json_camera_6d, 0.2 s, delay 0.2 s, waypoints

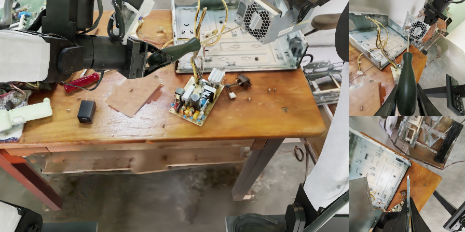R 262 -210 586, 22 44 87, 51 71 -49, 3. L -27 -116 545, 82 -6 57, 54 39 -74, 33. Camera 542, 2 -57 -82
{"right": {"position": [0.262, -0.210, 0.586], "rotation": [0.833, -0.549, 0.073, 0.510, 0.709, -0.487], "gripper": 0.003}, "left": {"position": [-0.027, -0.116, 0.545], "rotation": [0.176, -0.918, -0.356, 0.542, 0.392, -0.743], "gripper": 0.033}}

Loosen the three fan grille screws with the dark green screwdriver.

{"right": {"position": [0.257, -0.205, 0.586], "rotation": [0.829, -0.548, 0.113, 0.526, 0.694, -0.491], "gripper": 0.000}, "left": {"position": [-0.021, -0.129, 0.541], "rotation": [0.029, -0.994, -0.101, 0.425, 0.104, -0.899], "gripper": 0.000}}
